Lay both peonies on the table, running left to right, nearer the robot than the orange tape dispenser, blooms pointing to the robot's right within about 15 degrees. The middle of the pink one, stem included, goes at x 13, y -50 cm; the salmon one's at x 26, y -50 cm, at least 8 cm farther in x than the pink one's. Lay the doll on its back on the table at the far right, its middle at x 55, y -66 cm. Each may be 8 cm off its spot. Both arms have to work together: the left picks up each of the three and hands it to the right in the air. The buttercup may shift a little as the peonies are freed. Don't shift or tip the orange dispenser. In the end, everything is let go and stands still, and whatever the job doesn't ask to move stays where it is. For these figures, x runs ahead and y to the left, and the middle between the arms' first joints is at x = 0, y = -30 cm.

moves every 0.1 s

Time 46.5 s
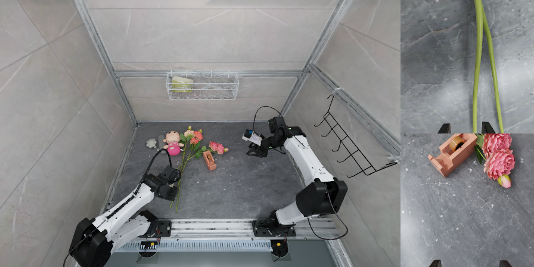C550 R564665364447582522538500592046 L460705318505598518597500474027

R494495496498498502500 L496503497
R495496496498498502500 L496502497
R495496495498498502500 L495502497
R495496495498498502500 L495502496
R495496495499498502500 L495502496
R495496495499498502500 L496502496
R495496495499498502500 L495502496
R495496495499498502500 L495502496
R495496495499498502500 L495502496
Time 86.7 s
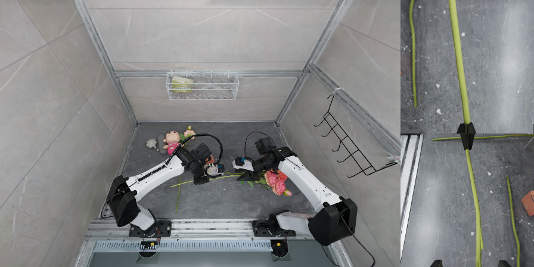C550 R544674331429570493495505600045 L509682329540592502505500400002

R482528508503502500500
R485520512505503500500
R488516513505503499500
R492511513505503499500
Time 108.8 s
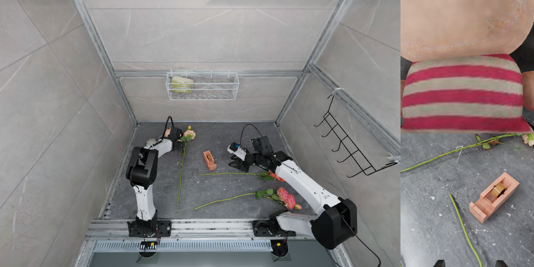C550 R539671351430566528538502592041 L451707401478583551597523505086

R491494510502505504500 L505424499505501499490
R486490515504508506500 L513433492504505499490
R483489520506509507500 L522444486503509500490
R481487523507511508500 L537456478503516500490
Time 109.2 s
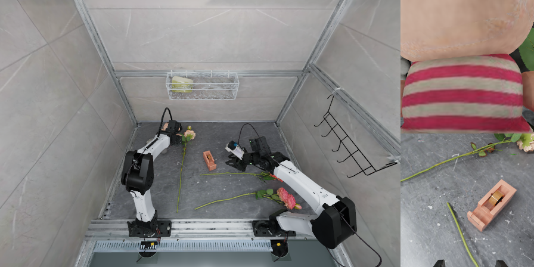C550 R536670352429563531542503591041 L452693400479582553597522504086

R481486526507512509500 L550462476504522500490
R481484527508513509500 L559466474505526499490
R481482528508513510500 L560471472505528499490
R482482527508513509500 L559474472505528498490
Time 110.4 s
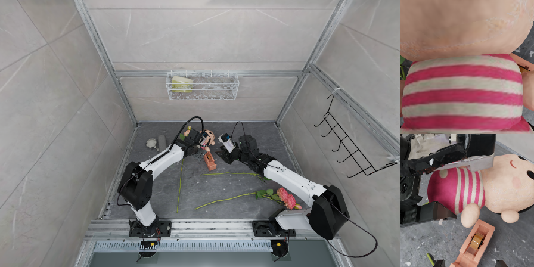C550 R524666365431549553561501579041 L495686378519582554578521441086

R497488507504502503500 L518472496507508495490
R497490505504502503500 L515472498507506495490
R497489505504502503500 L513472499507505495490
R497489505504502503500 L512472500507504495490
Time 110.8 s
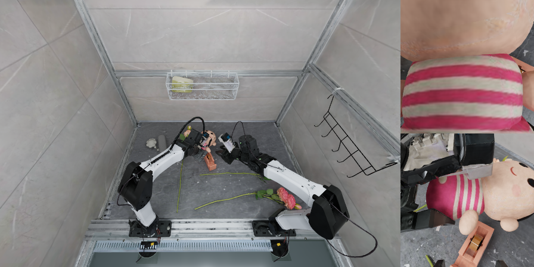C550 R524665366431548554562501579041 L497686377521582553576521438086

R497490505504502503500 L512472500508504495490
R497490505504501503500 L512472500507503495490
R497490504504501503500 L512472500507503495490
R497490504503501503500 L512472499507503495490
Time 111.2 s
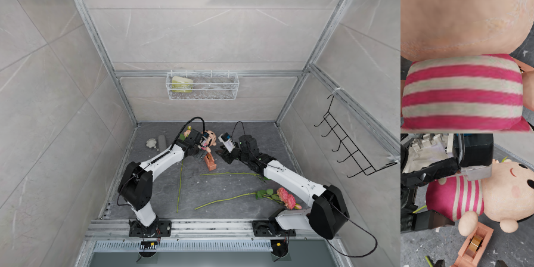C550 R524665366431548554562501578041 L497686377521582553576521438086

R497490504503501503500 L511472499507503495490
R497491504503501502500 L511473500507503495490
R497490504503501502500 L511472500507503495490
R497491504503501502500 L511472500507503495490
R497490504503501503500 L511472500507503495490
R497491504503501502500 L511472500507503495490
R497490504503501502500 L511472500507503495490
R497490504503501503500 L510474500507503496490
R497490504503501503500 L508480502505502497490
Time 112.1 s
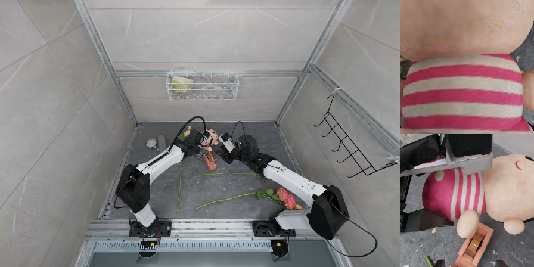C550 R524665366431548554562501578041 L499681377524579556575521437086

R497490504503501502500 L505489503503501498490
R497490504503501502500 L503495503
R497490504503501503500 L502497502
R497490504503501502500 L502497502
R497490504503501502500 L502497502
R497491504503501502500 L502497502
R497490504503501502500 L502497502
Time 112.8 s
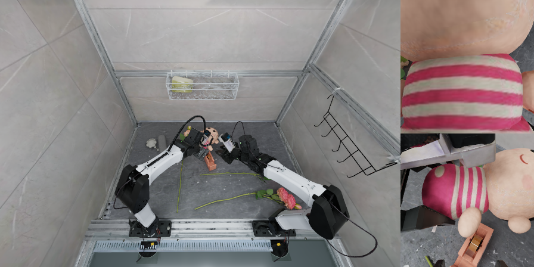C550 R524665366431548554562501578041 L499679377525578557575521437086

R497490504503501503500 L501498502
R497490504503501503500 L501499502
R497490504503501502500
R497490504503501502500
R497490504503501502500
R497490504503501502500
R497490504503501503500
R495493505505501505500
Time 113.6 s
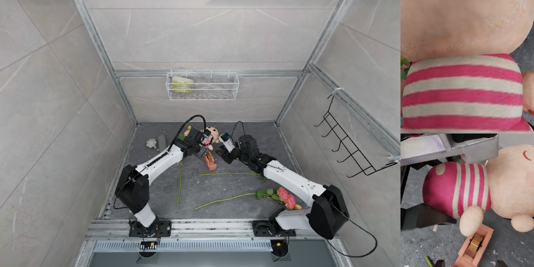C550 R524665366431547555562501578041 L500678377526578557575522437086

R494496507507501507500
R491503508510502510500
R489509509511502513500
R486506512511502513500
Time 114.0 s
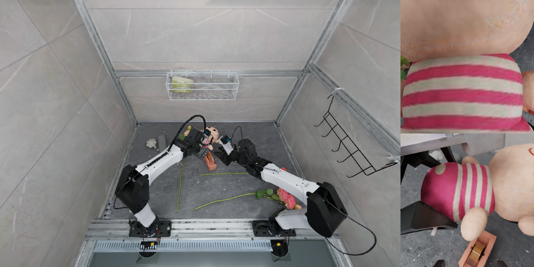C550 R522670367428540557562501578041 L500678377526578557575522437086

R484498515512502513500
R483488518511501511500
R483486517509501508500
R485488516507501506500
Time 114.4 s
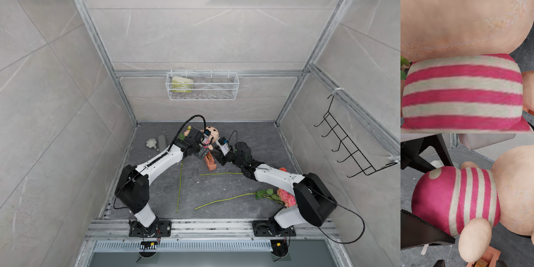C550 R517674371426533559562501578041 L500678377526578557575522437086

R485487515506501505500
R487484515506501505500
R489484513505502504500
R492485511505502504500
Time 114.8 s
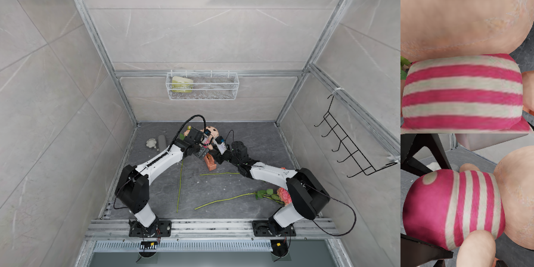C550 R514675373426532559563501578041 L500678378525577558575522438086

R492484509505501504500 L500502499
R493481508505501504500 L500503499
R493480507506500504500 L500503498
R494479506506500505500 L501502498
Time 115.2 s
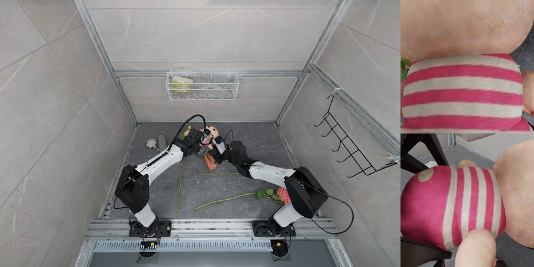C550 R514676374427533560563501577041 L499678378525577558575522438086

R494479505506500505500 L501503497
R494480505506500504500 L501503497
R494480506506500504500 L501503497
R494480505506500505500 L501503497
R494480505506500505500 L501503497
R494480505506500504500 L501503497
R494480505506500504500 L501503497
R494480505506500505500 L501503497
R494480505506500505500 L501503497
R493480505506500505500 L501503498
R493480505506500505500 L501503498
R494480505506500505500 L500503498
R494479505506500505500 L501502497
R494479505506500505500 L501502497
R494479505506500505500 L501502497
R494479505506500505500 L501502497
R493479505506500505500 L500502498
R494479505506500505500 L500502498
R494479505506500505500 L501502497
R495479505505500505500 L501502497
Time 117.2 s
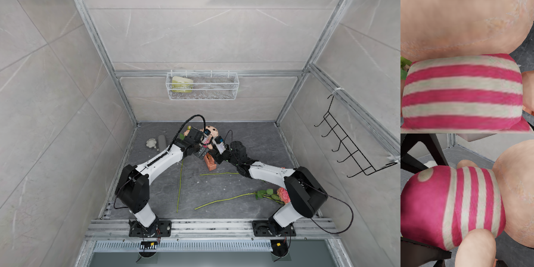C550 R514676374427533560564501577041 L499678378525577558575522438086

R495479505505500505500 L501502497
R494479505506500505500 L501502497
R496478505506500504500 L501502497
R498477504506500505500 L501502497
R500476503506499505500 L501502497
R503474502506499504500 L501502497
R503474502506499504500 L501502497
R503474501506499504500 L501502497
R500475502506498504500 L501502498
R498475503506498504500 L500502498
R496476505506499505500 L500502498
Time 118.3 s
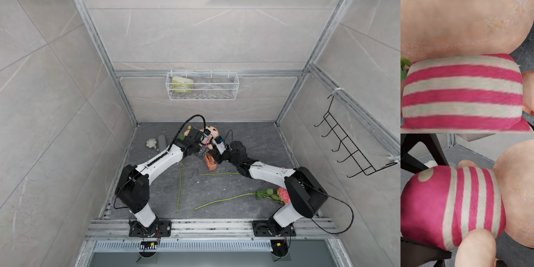C550 R514676374427533560564501577041 L499678378525577558575522438086

R494477507506499504500 L500502498
R494477508506499504500 L500502498
R494477510506499505500 L500502498
R495477510506500505500 L501502498
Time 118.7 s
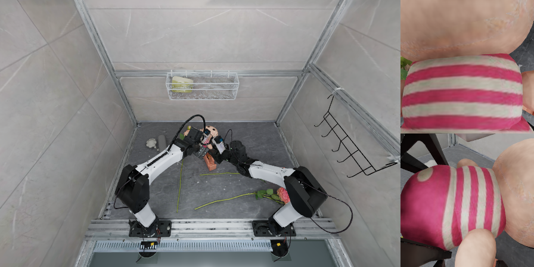C550 R514676375427534559563501577041 L499678378525577559576523438086

R496477509507500505500 L502502497
R496477508507500505500 L503502496
R496477508507500505500 L503502496
R496477508507500505500 L503502496
R496477508507500505500 L503502496
R497477508507500505500 L503502496
R497476508507500505500 L503502496
R498476507507500505500 L503502496
R500475505507500505500 L503502497
R503474503507500505500 L503502497
R506472501507500505500 L502502497
R508469499507500505500 L503502497
R509466497507499505500 L502502497
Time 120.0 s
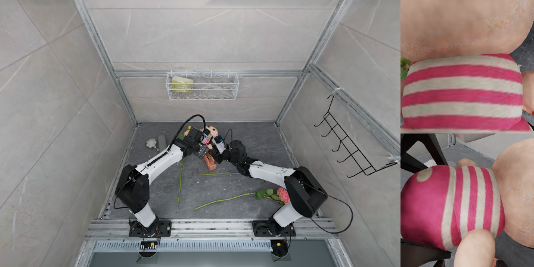C550 R514676375427534559563501577041 L499678378525577558575522438086

R508465497507499505500 L501502497
R507467497507499505500 L500502498
R506480497504499503500 L494499505502497501490
R506491499 L487497512504494502490
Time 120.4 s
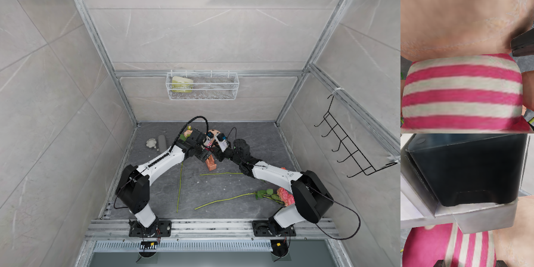C550 R514667374425527560563500578041 L504680374531579552571517432086

R506496500 L485496514505493503490
R506496500 L484496515505493503490
R506496500 L484496515505493503490
R506496500 L484496516505493503490
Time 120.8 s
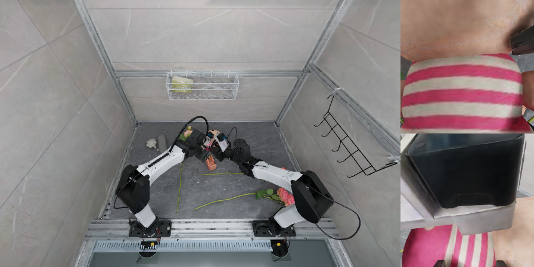C550 R515667374425527560562500578041 L504680373531580552571517432086

R506496500 L485496515505493503490
R505497499 L485496515505493503490
R503498498 L485495516506493503490
R501502498 L485495516506493502490
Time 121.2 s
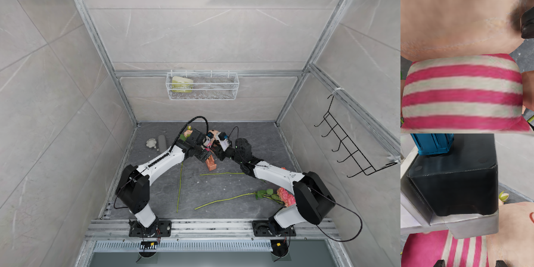C550 R516665374425525561563500578041 L504680373531580552571517432086

R501504499 L485495516506493502490
R501505499 L485495516506493502490
R501505499 L485494517506493502490
R501505499 L486493517506493502490
R501505499 L486493516506493502490
R501505499 L487493516506493502490
R501505499 L487493516506493502490
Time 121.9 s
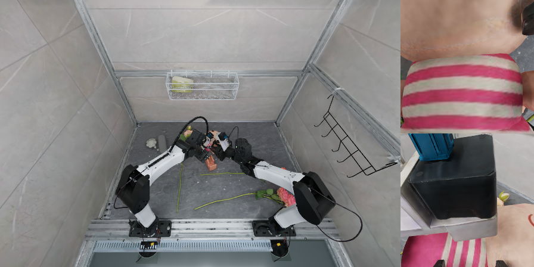C550 R516665374425525561563500578041 L504680373531580551571517432086

R501504499 L487493516506493502490
R501504499 L487493516506494502490
R501503499 L487493516506493502490
R501502500 L487493516506493502490
R501502500 L487493516506493502490
L487493516506493502490
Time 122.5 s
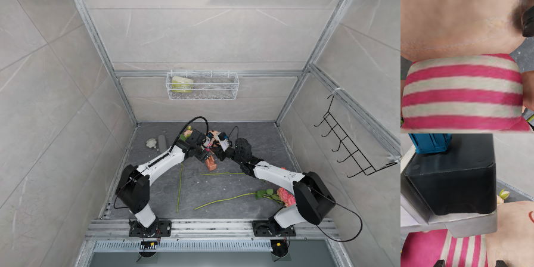C550 R516666374425526560563500578041 L504680373530580552571517432086

L487493516506493502490
L488493515506494502490
L490494512505495501490
L495496507503497500490
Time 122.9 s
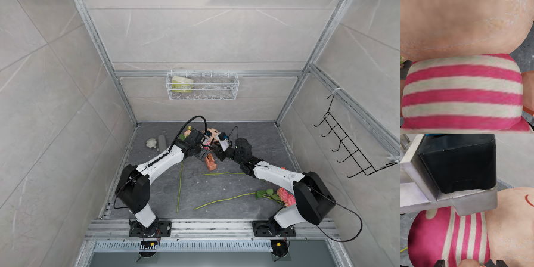C550 R516666374425526560563500578041 L501679376527579556574520436086

L498497504
L498498502
L498498502
L498498502
R500502499 L498498502
R500503498 L498498502
R501504497 L498498502
R501505496 L498498502
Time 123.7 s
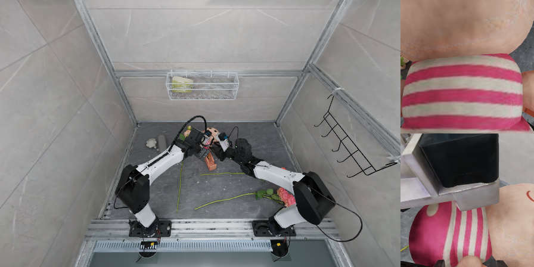C550 R516667374425527560563500578041 L501679377527578557574521436086

R501505495 L498498502
R501503495 L499498501
R501501496
R500500497
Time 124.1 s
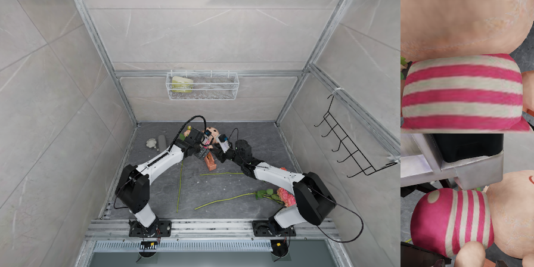C550 R517669373425529560563501578041 L500679377526578557575521437086

R499498498
R499497498
R499496499
R499496499
R499495499
R499495499
R499496499
R499496499
R499496499
R499496499
R499496499
R499496499
R499497499
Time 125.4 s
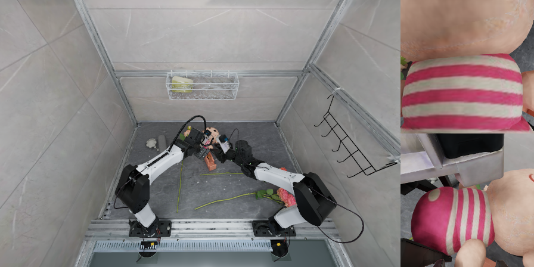C550 R517669372425528560563500578041 L500679377526578557575521437086

R499497500
R499498501
R500498501
hold
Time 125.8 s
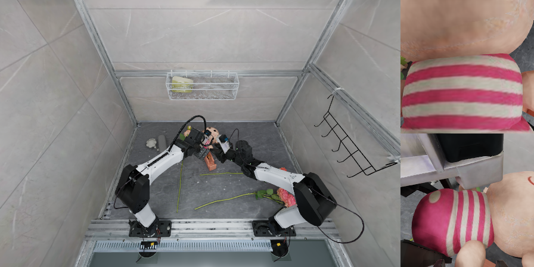C550 R517669372425527560563500578041 L500679377526578557575521437086

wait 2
R498500501
R497501502
R495504504
R493508506499500499500
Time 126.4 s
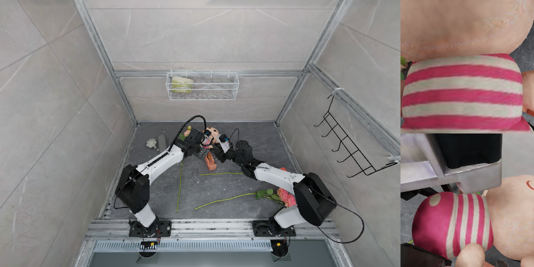C550 R517668372425526560563500578041 L500679377526578557575521437086

R491511507
R490512508
R489507508
R489502509
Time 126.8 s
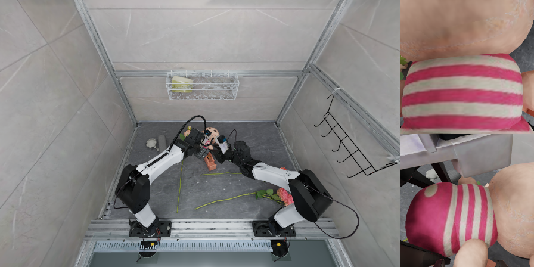C550 R516672373425529560562500578041 L500679377526578557575521437086

R490499509
R491499508
R492499507
R493499506
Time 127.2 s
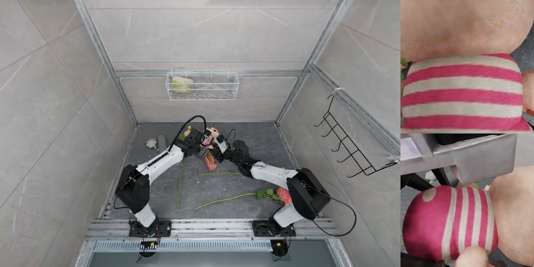C550 R515672374425528560562500578041 L500679377526578557575521437086

R493499505
R494500505
R494500505
R494500505
R494500505
R494500505
R494500505
R495500503
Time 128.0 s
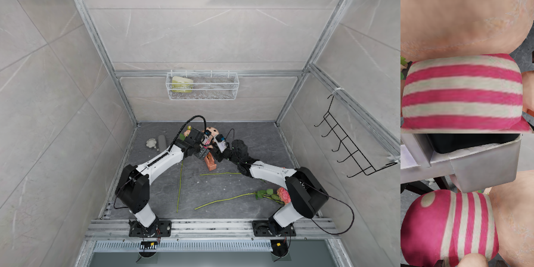C550 R513672375425528560562500578041 L500679377526578557575521437086

R497500502
R499500501
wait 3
R500502500
R500502500
R500503500
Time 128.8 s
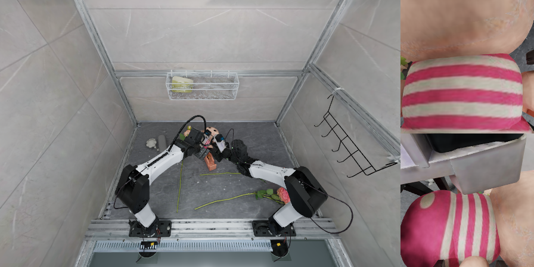C550 R513672376425528560562500578041 L500679377526578557575521437086

R501504499
R501504499500500500460
R501504499499500500460
R501505499499500499474
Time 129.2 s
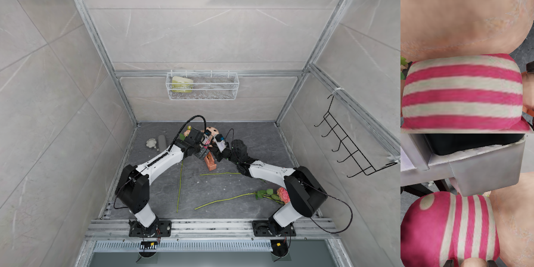C550 R513671376425527560563499578027 L500679377526578557575521437086

R501505498499500499474
R501505499499500499474
R501505499
R501505498
R501505499
R501505499
R501505498
R501505498
R501505498
R501505499
R501505499
R501505498
R501505499
R501505498
R501505499
R501505499
R501505498
R501505499
R501505498
R501505498
R501505499
R501505498
R501505498
R501505499
R501505498
R501505498
R501505499
R501505498 L500500500500500500514
R501505498 L500500500500500500510
R501505498 L500500500500500500509
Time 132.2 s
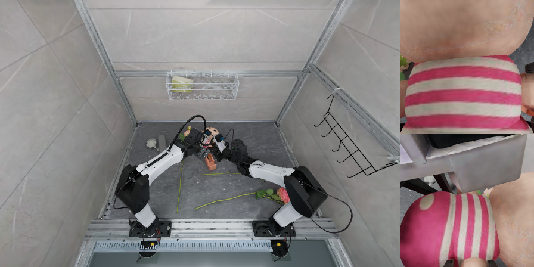C550 R513672376425527560563499578027 L500678377526577558575521437094

R501504498
R501503498 L499504499
R501503498 L499504499
R501503499 L499504499
R501502499 L499504498
R501502499 L497499495
R501502499 L495494491
R502502499 L490485484
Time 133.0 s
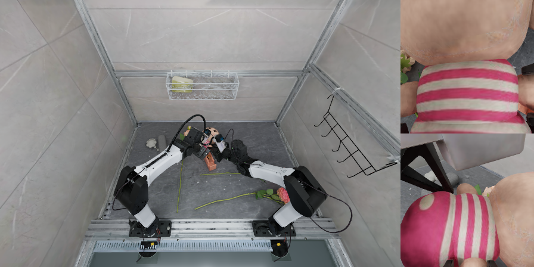C550 R513672376425528560563500578027 L500676377527576559575521437095

R502502499 L487480478
R514504505500505500490 L481480474497499501500
R526505510500509500490 L477483471495497501500
R544507518500516500490 L469495465492494499500
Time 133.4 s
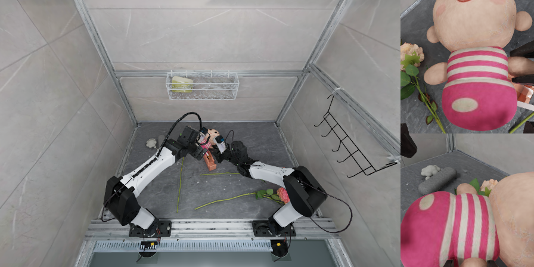C550 R516676376428531562565500576027 L496665370529574561576521439095

R557501526502521502490 L463506460489491497500
R565494531504524503490 L457515457487489496500
R565487531506525504490 L454522456485488495500
R564484530507525504490 L459523460485489495500
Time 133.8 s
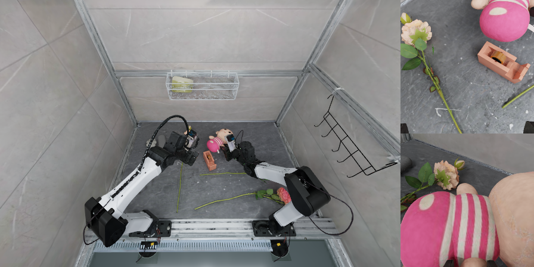C550 R535682385445534576581500558027 L484661359529574561583512446095

R564485529507525503490 L464523462486490495500
R565488529507525503490 L474523470487493496500
R566489529507525503490 L481524476488495498500
R566492529506526503490 L488523484489497499500
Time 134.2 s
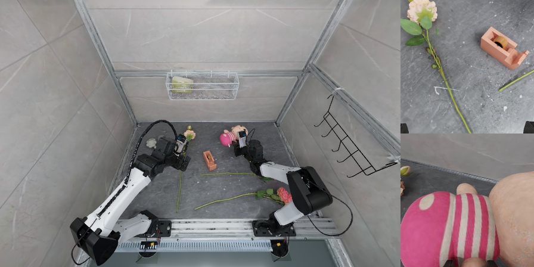C550 R555681394466532589593499536027 L476661351529574560588505452095

R566497529505526502490 L492523488490498501500
R566501529503526502490 L494522491491499501500
R566499530504526501490 L496521492492499502500
R565494531506525501490 L496521493492499502500
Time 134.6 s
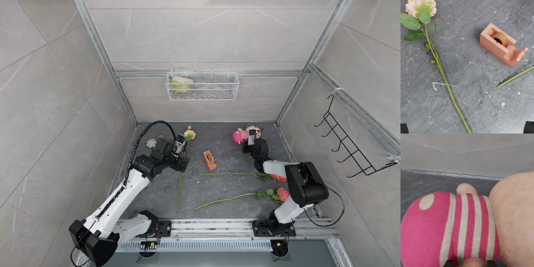C550 R575687402490535593599498511027 L475662350530575559588503453095

R564490532508525501490 L496520494492499502500
R555498526508520502490 L496520494492499503500
R546507521507516502490 L496520494493500503500
R533519513507509501490 L496520494493500502500
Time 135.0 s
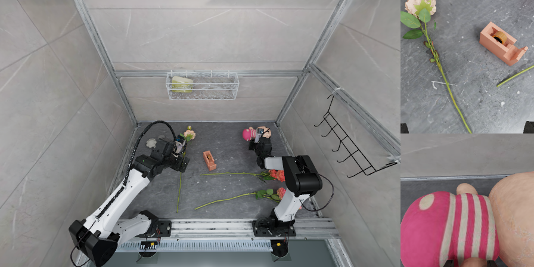C550 R590694408508534594600497492027 L475662350529575559588502453095

R524525510507505501490 L496519495493500502500
R517522507508503501490 L496519495493500502500
R513520504508501501490 L496519495493499503500
R508511503508500501490 L497519495493500503500
